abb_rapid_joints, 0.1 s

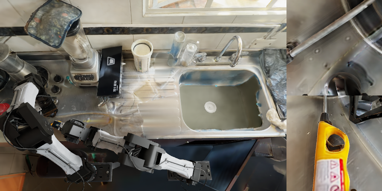R joints 71 139 99 3 0 0, 205 364 31, 25 76 -60, 95 -32 0, 39. L joints 31 122 90 -64 -16 -99, 298 477 27, -22 18 -96, 77 64 -6, 55. Camera 67 -14 841, 37 -1 -93, -1 -100 0
T_ROB_R: MoveAbsJ [71.1,139.0,98.8,3.1,-0.3,-0.4], vmax, fine, tool0;
T_ROB_R: g_MoveTo 39.2;
T_ROB_L: MoveAbsJ [31.1,122.3,90.2,-63.8,-15.7,-98.8], vmax, fine, tool0;
T_ROB_L: g_MoveTo 54.8;

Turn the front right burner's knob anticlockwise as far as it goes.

T_ROB_R: MoveAbsJ [71.1,132.7,94.6,2.6,0.0,-0.2], vmax, fine, tool0;
T_ROB_R: g_MoveTo 0.0;
T_ROB_L: MoveAbsJ [31.7,117.1,94.4,-69.2,-16.4,-93.5], vmax, fine, tool0;
T_ROB_L: g_MoveTo 55.8;
